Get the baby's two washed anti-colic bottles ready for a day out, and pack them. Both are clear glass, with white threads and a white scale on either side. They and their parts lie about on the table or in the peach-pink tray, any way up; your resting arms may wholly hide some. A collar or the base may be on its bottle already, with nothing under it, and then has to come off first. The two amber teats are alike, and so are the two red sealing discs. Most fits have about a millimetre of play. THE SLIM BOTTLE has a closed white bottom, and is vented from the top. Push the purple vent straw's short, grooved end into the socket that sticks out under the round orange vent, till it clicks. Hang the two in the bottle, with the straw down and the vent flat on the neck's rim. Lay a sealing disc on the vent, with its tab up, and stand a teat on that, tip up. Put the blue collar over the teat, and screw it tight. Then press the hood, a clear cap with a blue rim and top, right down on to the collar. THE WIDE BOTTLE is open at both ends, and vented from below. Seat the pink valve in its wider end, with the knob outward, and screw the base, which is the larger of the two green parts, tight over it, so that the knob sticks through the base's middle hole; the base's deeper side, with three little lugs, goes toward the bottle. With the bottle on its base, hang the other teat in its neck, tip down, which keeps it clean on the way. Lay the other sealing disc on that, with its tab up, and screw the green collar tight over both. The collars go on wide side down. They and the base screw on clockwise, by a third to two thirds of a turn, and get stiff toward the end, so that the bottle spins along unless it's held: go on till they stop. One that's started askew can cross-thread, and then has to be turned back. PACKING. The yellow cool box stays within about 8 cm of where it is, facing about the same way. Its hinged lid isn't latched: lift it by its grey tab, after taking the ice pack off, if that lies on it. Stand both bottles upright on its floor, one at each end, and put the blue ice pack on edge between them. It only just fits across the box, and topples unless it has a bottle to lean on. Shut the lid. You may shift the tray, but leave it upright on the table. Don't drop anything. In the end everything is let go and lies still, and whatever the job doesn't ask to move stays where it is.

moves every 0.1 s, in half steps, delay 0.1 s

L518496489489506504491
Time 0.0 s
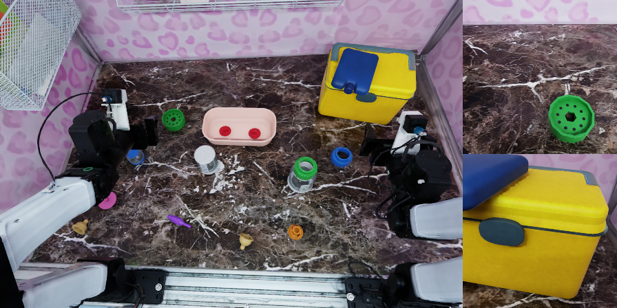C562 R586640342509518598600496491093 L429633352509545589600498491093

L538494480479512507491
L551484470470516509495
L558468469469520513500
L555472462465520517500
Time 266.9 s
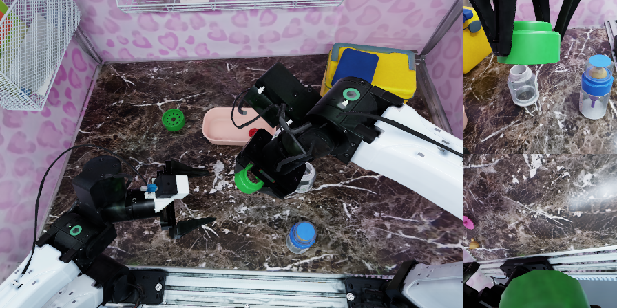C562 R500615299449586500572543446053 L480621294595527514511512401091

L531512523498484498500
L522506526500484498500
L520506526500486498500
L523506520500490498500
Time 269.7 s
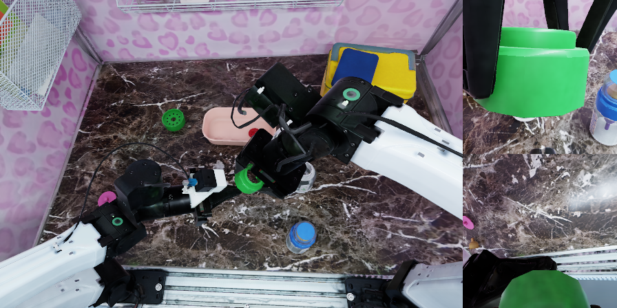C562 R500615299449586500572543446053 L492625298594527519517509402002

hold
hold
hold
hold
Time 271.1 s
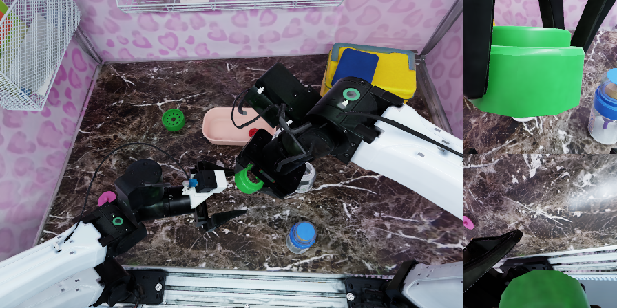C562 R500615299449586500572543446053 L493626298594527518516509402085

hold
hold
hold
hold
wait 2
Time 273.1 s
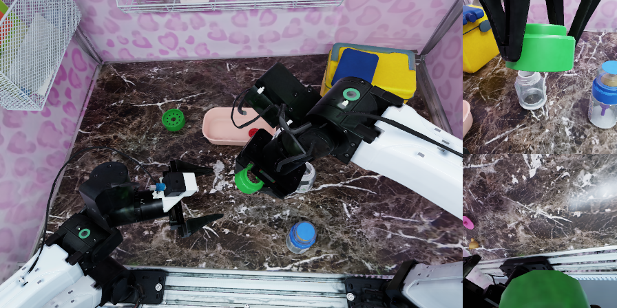C562 R500615299449586500572543446053 L481621296594526521519511402091

L486502486496506501500
L492502487496508501500
L496502489496508501500
L500502490496506501500
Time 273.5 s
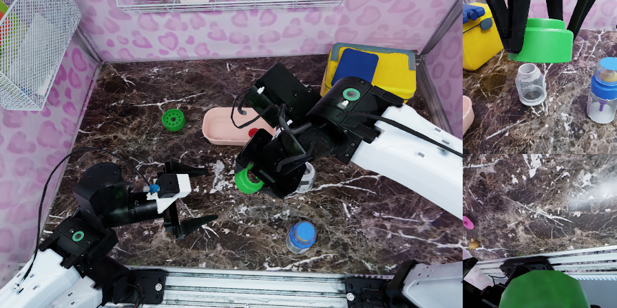C562 R500615299449586500572543446053 L479621296594526521519511402091

L502498490498506502500
L501498492
L501500494
L501494494
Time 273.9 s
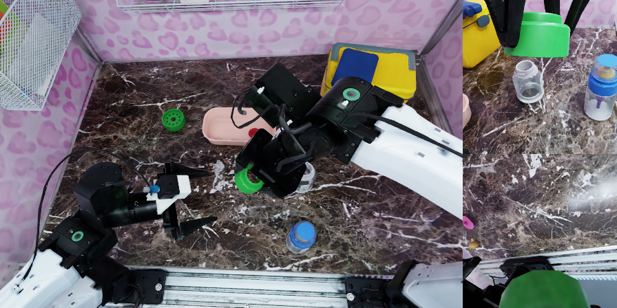C562 R500615299449586500572543446053 L478622295594527520518510402091

L503490496
L502490500
L502492502
L500496502
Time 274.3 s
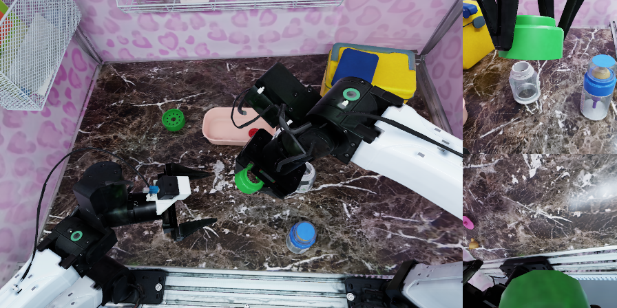C562 R500615299449586500572543446053 L478621294595527518516510402091

hold
hold
hold
L516504511
L534508518502500500500
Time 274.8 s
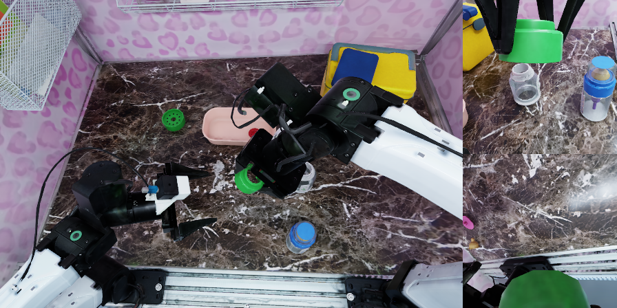C562 R500615299449586500572543446053 L479621295595527518516510402091

L543508523
L542500527509498497500
L534488528511494494500
L530482525513492492500
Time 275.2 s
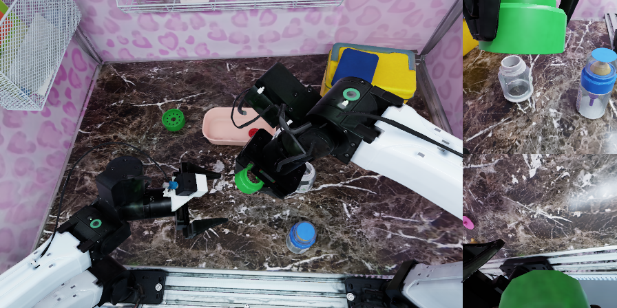C562 R500615299449586500572543446053 L484626296594531513512507401091

L529480521511492492500
L525486520507492493500
L519488519505492495500
L518486517505492495500
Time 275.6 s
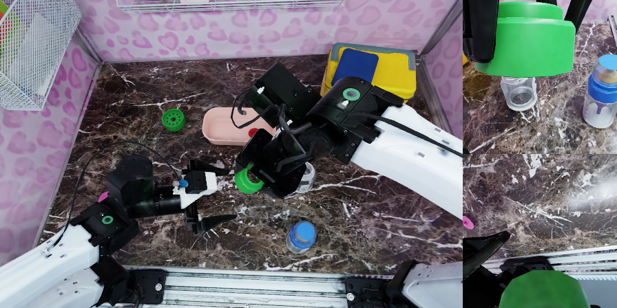C562 R500615299449586500572543446053 L488626298594530514512509401091

L518486515505492495500
L518490515505492495500
L516492515505492497500
L514490514505494497500
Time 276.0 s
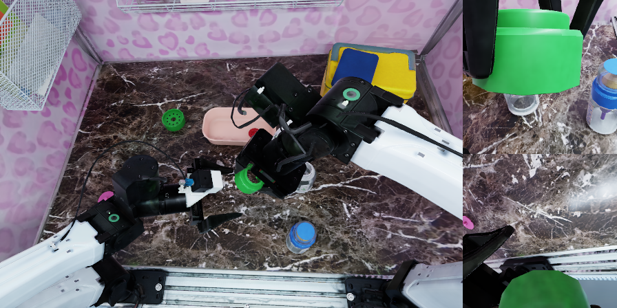C562 R500615299449586500572543446053 L491626298594530515513510401091

L510488512503494496500
L506488511503494494500
L505490509503494496500
L503492507503494496500
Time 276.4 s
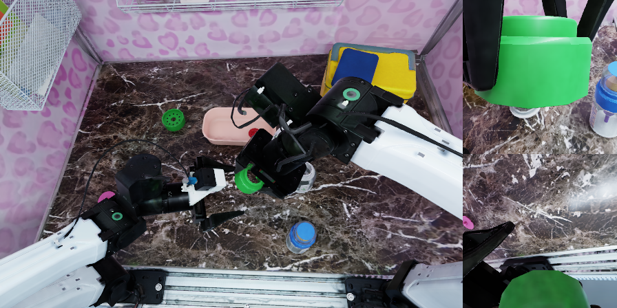C562 R500615299449586500572543446053 L492626299594529516513511401091

L503494507503494496500
L501496506
L499498504
hold
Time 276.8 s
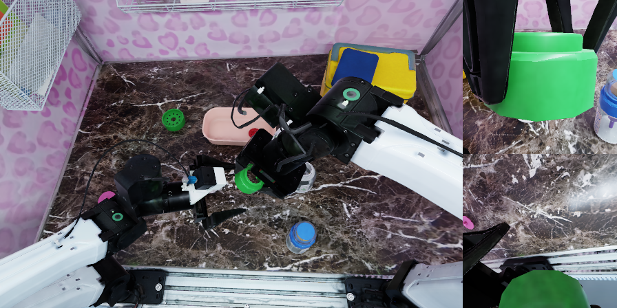C562 R500615299449586500572543446053 L492625300595527518515512402091

L498508498
L499508496
L499510496
L499508496
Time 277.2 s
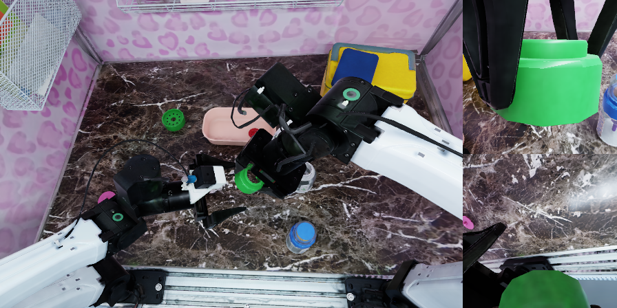C562 R500615299449586500572543446053 L492624300595527519516512402091

L498506498
hold
L500502500498502502460
L500502500498502502460
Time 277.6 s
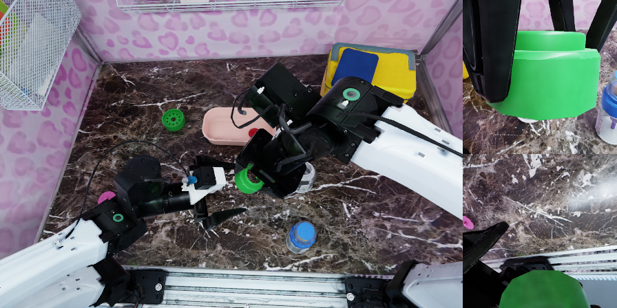C562 R500615299449586500572543446053 L492625300594527519516512402082

L500502498500502502460
L501500496500502500460
L500500498500502500460
L500500498500502500477
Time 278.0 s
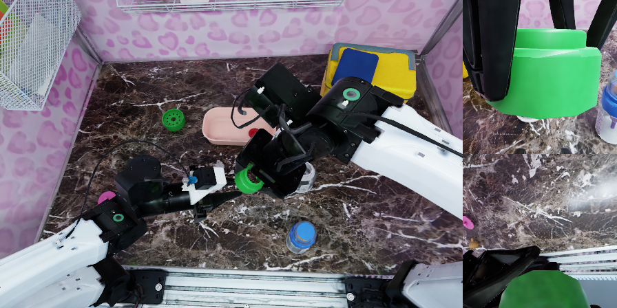C562 R500615299449586500572543446053 L492625300594527519516512402013

hold
hold
hold
hold
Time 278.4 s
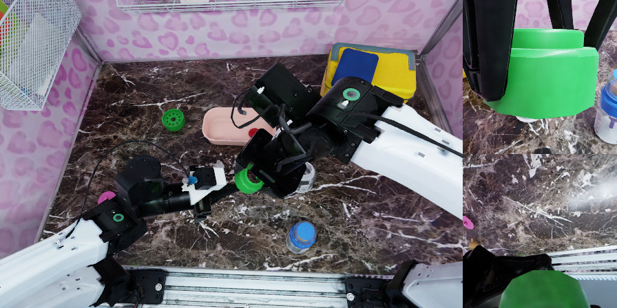C562 R500615299449586500572543446053 L492625300594527518515511402000

hold
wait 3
L500500502500500500540
L500500502500500500540
L500498500500500500540
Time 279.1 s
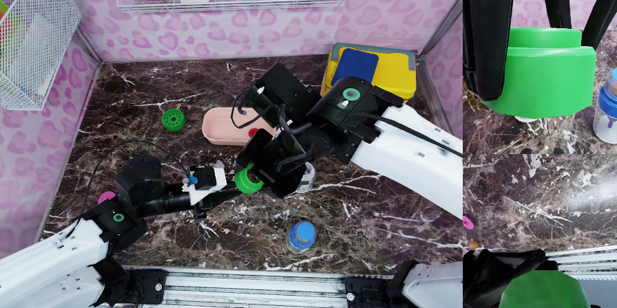C562 R500615299449586500572543446053 L492625300595527517515511402027

L500498500500500500540
L500496500500500500540
L500496502500500500525
L500496500502500500510
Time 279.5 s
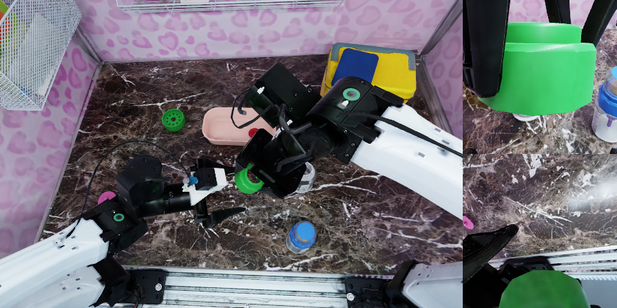C562 R500615299449586500572543446053 L492626299594528517515511402085

L502494502
L502492502
L500492502
L500494502
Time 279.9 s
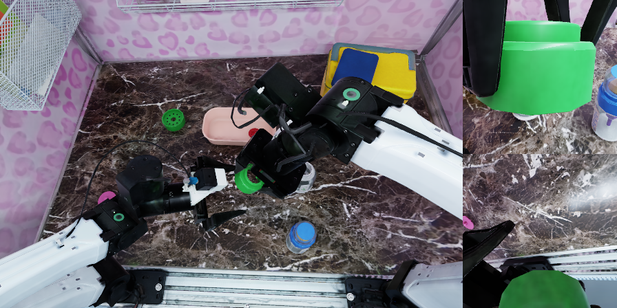C562 R500615299449586500572543446053 L492626299594528517514511402091

hold
hold
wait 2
L478494496
L459490491
